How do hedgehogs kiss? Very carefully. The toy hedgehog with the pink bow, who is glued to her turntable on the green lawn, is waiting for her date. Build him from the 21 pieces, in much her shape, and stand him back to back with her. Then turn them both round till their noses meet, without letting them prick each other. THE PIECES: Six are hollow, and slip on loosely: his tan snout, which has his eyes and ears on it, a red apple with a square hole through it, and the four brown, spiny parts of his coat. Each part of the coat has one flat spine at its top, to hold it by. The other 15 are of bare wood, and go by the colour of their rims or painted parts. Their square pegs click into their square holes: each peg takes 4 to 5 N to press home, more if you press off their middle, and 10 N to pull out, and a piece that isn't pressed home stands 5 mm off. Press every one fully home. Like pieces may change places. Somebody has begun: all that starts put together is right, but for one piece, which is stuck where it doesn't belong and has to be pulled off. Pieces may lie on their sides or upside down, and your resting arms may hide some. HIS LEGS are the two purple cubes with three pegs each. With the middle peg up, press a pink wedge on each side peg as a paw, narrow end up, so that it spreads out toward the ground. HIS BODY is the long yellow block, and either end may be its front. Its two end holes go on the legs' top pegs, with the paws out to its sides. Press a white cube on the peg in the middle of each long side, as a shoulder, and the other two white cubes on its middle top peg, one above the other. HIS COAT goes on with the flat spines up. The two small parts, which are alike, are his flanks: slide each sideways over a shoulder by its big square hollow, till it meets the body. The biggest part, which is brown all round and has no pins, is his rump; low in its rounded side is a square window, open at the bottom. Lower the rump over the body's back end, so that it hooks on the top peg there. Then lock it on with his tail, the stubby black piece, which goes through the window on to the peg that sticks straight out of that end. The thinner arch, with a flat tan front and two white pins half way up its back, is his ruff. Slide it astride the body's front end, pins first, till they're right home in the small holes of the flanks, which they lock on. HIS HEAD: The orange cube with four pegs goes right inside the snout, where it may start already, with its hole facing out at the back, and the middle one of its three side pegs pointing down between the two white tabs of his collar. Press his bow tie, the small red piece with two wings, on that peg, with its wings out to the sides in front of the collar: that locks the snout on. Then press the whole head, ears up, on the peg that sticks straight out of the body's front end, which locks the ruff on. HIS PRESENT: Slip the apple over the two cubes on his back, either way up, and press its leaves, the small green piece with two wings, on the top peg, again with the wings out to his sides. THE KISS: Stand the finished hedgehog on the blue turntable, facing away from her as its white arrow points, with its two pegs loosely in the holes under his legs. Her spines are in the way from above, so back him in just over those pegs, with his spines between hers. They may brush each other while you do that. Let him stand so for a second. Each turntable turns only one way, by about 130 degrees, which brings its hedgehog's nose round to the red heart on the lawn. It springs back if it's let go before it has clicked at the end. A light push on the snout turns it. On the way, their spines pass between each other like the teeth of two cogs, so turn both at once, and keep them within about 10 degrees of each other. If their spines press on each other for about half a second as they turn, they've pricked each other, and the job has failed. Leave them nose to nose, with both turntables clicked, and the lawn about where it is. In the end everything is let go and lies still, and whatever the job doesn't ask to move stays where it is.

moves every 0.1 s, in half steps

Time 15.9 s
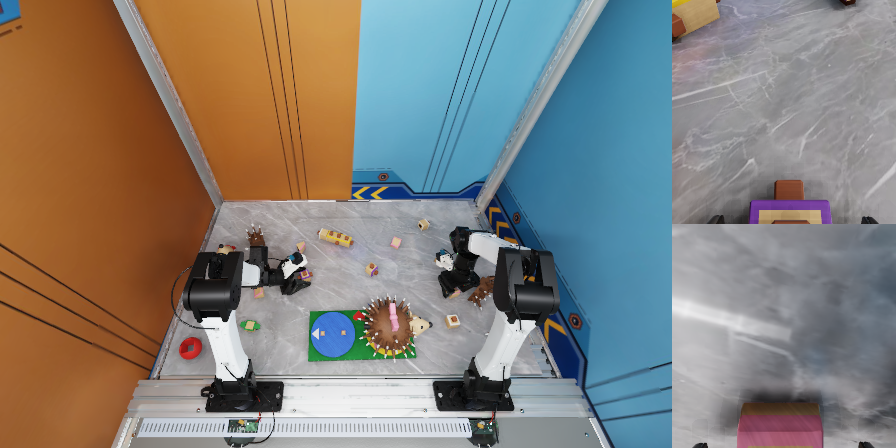C549 R598719359505599484595500530065 L472719375581551530535499406063

hold
R500500500500500500460 L498498500500500498460
R500500500500500500460 L498498500500500498460
R500500500500500500460 L498498500500500498460
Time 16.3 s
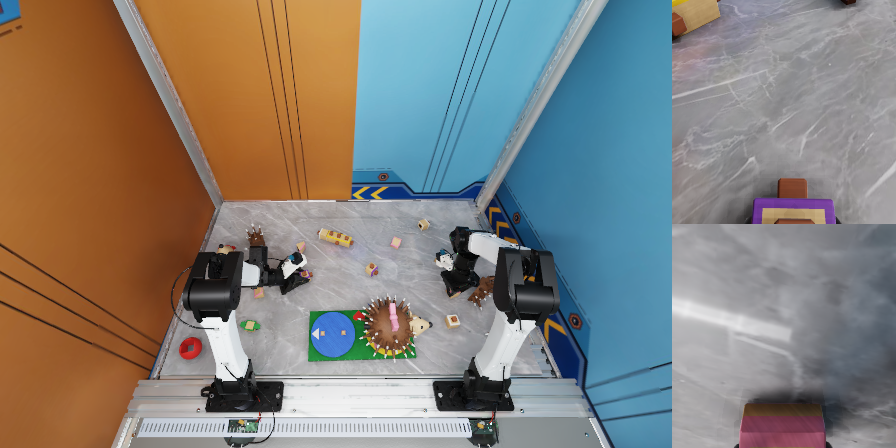C549 R598719359505599484595500530031 L472719375581551530535499407031

R500500500500500502470 L498498500500500498470
R500500500500500502470 L500498500500500500470
R500500500500500500470 L500498500500500500470
R498462500 L504462499502502498490
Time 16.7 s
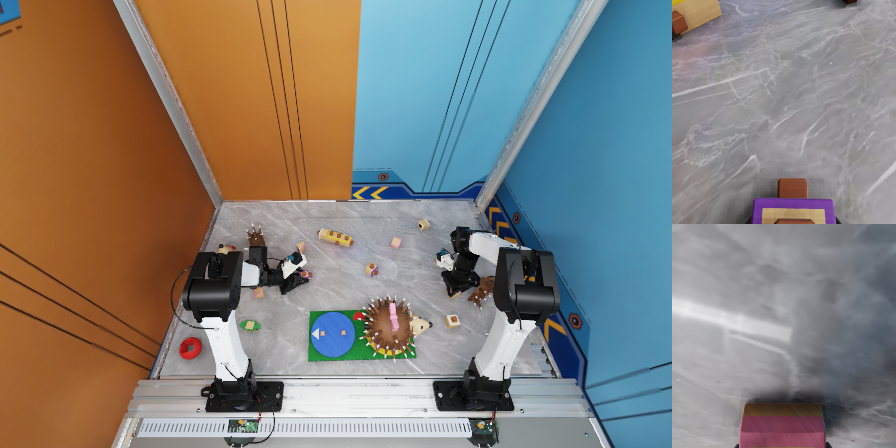C549 R598719359505598483595500530031 L471719375581551530536499407031

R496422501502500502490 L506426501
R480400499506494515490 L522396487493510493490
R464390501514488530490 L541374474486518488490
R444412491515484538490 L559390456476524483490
